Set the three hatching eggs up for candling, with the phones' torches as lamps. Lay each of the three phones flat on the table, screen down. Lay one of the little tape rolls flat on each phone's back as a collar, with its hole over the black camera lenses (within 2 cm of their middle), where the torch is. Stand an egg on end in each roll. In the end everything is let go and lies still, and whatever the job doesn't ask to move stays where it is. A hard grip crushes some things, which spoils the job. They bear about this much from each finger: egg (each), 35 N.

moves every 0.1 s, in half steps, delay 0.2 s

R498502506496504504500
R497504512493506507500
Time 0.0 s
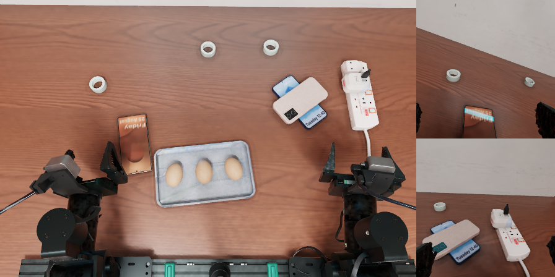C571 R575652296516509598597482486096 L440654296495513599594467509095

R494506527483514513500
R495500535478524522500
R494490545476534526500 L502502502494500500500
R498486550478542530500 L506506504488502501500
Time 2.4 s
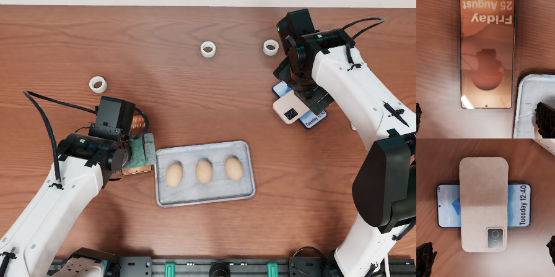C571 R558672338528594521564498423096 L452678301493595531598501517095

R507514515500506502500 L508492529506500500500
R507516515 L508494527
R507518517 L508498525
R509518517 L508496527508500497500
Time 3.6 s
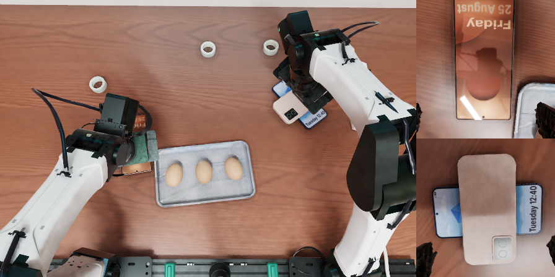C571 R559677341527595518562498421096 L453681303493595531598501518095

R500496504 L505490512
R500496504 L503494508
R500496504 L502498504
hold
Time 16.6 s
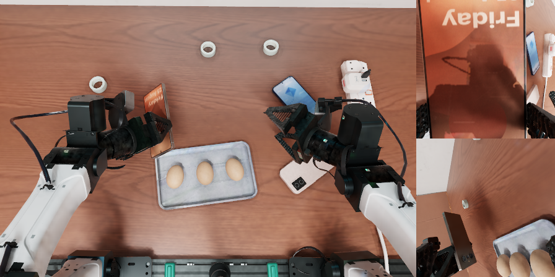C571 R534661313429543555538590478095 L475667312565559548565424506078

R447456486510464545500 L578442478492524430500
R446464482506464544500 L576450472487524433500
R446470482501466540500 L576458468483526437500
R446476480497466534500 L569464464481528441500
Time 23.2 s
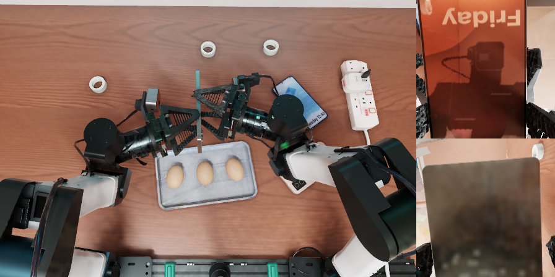C571 R493653319405503531501600494095 L496651310593501537500400502078

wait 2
R500502498500500500495
R500502498500500500495
R502502498500500498490
R502502498498500498490
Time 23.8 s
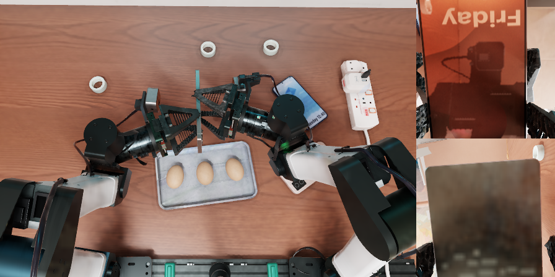C571 R493652320405502531501600494090 L496651310593501537500400502078

R500502500500500498490
R500498500500500500490
R500498500500500500490
R500498498500500500490
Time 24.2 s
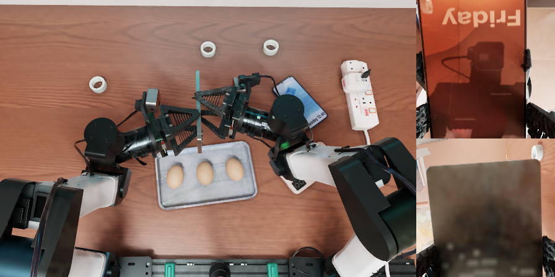C571 R493653319405503531501600494078 L496652310593502536501400504078

R500498498500500500495
R500500500500500500495
R500500500500500500495 L500498498502502500518
R500498500500500500505 L500498498502502500518
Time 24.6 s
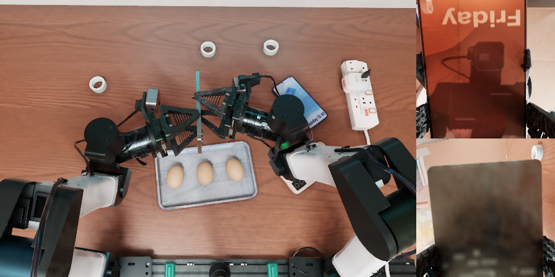C571 R493653319405503531501600494078 L496652310593502536501400504078

L500502498500500500510
R500492500 L502506500
R500492500 L500506500
R500492500 L500506500
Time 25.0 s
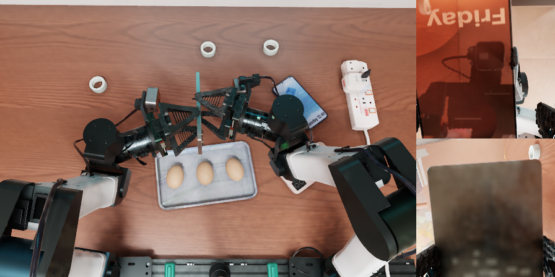C571 R494654319405504531502600492078 L495650309593500536500400501095

R510494501 L484506499
R520494502 L470506498
R533496505504498498500 L444506497
R541496507505498494500 L425506490
R536490503507496491500 L430510482496506500500
R531486508513494483500 L441514471492510501500
R527484514518492474500 L447518466488512499500
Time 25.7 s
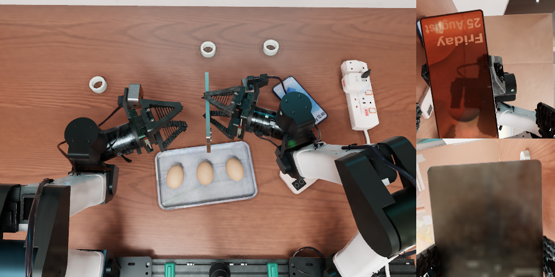C571 R500657321406509532506599488078 L484649312591499541500400497095

R521482530525490468500 L467518469488512499500
R512470547537486465500 L488518471488510497500
R504466554543484462500 L502520476486510497500
R503468556545482458500 L501522482484506497500
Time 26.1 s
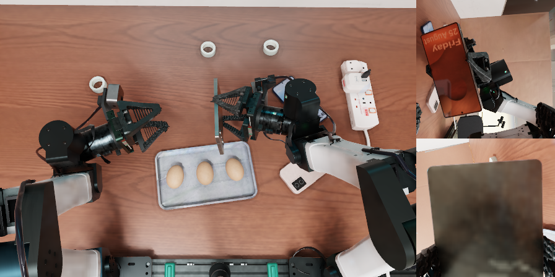C571 R505665323409531527525594479078 L477648310592499539501400495095

R501476562545484456500 L499524486484504497500
R502488568544484454500 L499522488486502497500
R500504570538486453500 L499518490488502497500
R499522564530486449500 L500514496490500499500
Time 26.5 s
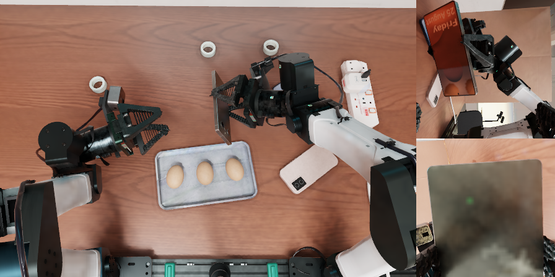C571 R506664329416549524548587492078 L477649308593500537501400497095

R497526562528488450500 L498510498494500498500
R493524563526486450500 L498504500
R491522561524486450500
R493524563522488448500
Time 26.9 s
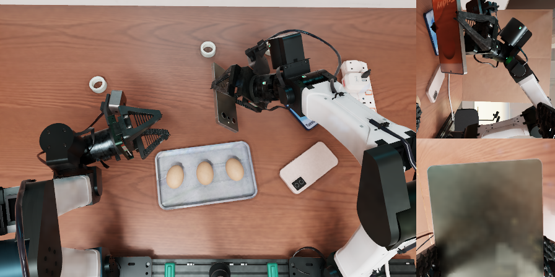C571 R508670337431568524570571500078 L477651308593500536500400501095

R493526561522488448500
R495528561520488446500
R497530558520490446500
R497532558520490446500
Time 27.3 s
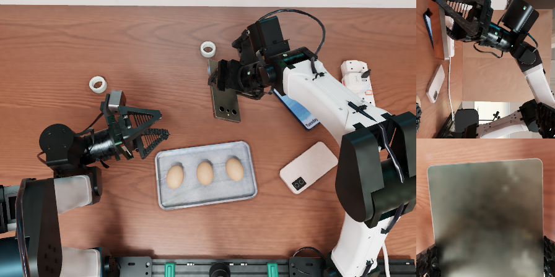C571 R508676344450583524587549508078 L477651308593500536500400502095

R499534556518490446500
R498534554518492446500
R500542552518492448500
R502544546516494455500
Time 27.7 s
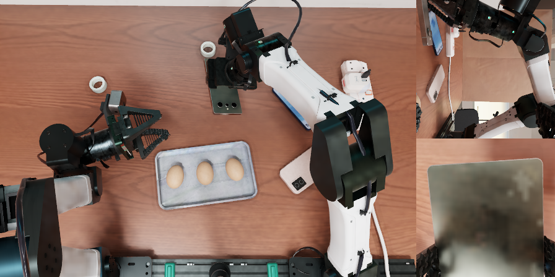C571 R508683351472593526596524516078 L477651308593500536500400502095

R503532534513496465500
R502528524510498475500
R500520520509498485500
R495520518507498489500
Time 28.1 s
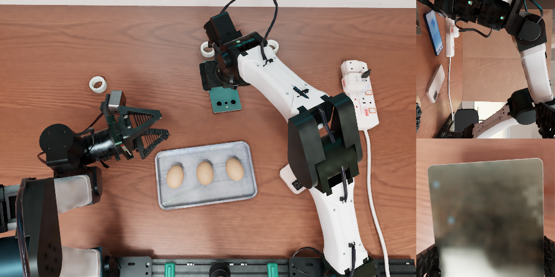C571 R508690355489595529598506519078 L477651308593500536500400502095

R491520519507498491500
R489518517507498493500
R487512515508500495500
R487508513506500496500
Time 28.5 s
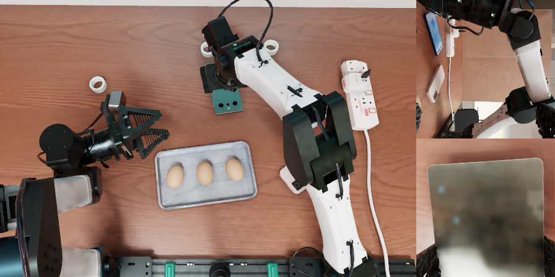C571 R509695356493595529598502520078 L477651308593500536500400502095

R489512509506500496500
R489518509
R489516509
R492516501
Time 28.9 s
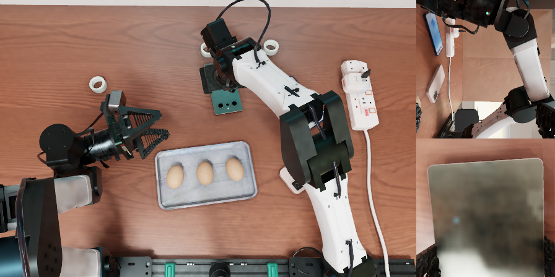C571 R509695357493595531598501520078 L477651308593500536500400502095

R494516498
R494514498
R494514498
R494514498
R494512498
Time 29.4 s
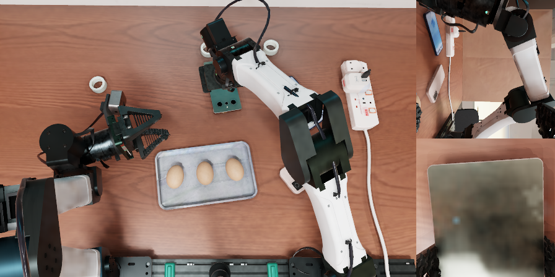C571 R508696357493594532598501520078 L477651308593500536500400502095

R496506500
hold
hold
hold
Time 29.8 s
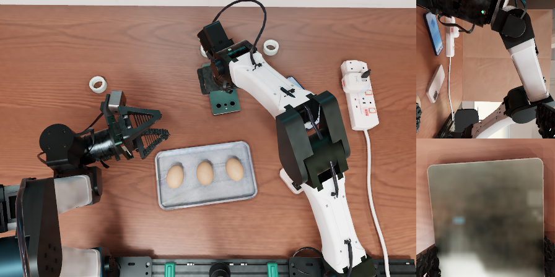C571 R508697357494594532598499520078 L477651308593500536500400502095

R498502500500500500519
R500502500498500500519
R498504500498500500511
R500504500
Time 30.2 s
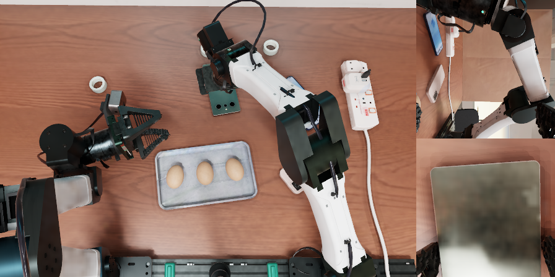C571 R508697357494594533598499520095 L477651308593500536500400502095

R502502496
R502502496
R500490498500500502500
R498476502502500504500
R495444506509500507500
R491412513515500509500
R505382510519496511500
R517354511521492512500
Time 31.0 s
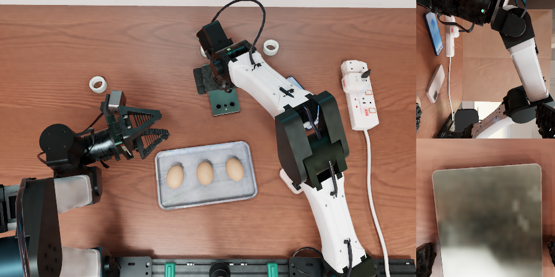C571 R508697357494594533598499520095 L477651308593500536500400502095

R542360499519488512500
R567392485513482507500
R585428479504482504500
R588454475502480502500
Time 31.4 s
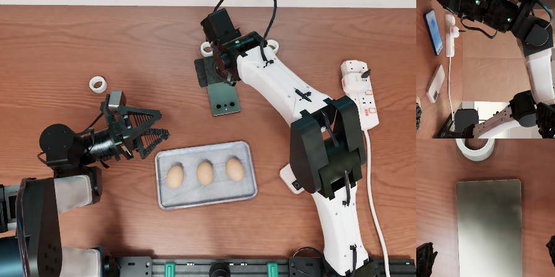C571 R511681357489591539597501524095 L477651308593500536500400502095

R584460471502476502500
R582458467502474502500
R560452477506478504500
R558454477506478504500
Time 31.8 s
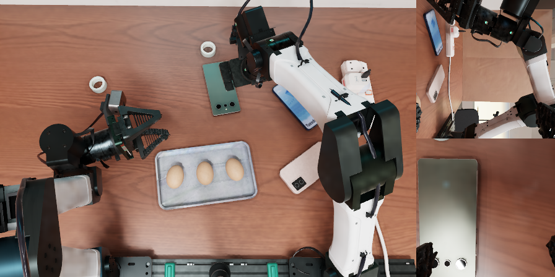C571 R526680352489593534595500531095 L477651308593500536500400502095

R564460473506476504500
R578464470504474504500
R564464477506478504500
R562466475506478504500
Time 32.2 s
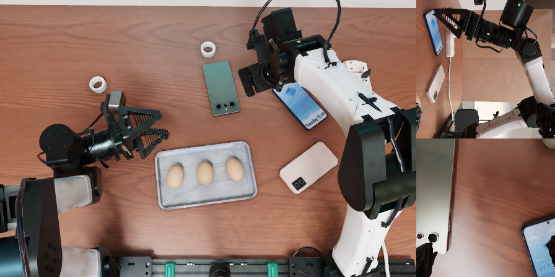C571 R537679348487594531592500538095 L477651308593500536500400502095

R562470469504476504500
R575472464504474502500
R562472471506478502500
R554474472506478502500
